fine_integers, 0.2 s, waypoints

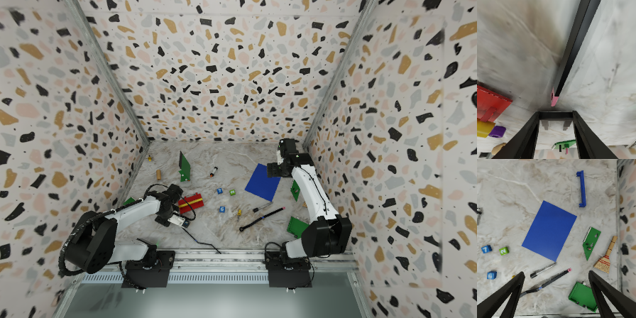R 336 -272 216, 44 0 -90, 1 -100 1, 93. L 180 267 14, 8 17 -98, -92 38 -1, 47. Camera -133 -52 872, 64 -3 -76, 0 -100 4
33617,-27206,21556,30543,203,7007,9320,17971,26685,1407,-16587,24763,1459,4729

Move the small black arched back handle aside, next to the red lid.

33612,-27198,21549,30539,214,7006,9320,18053,26489,1603,-16664,24631,1264,917
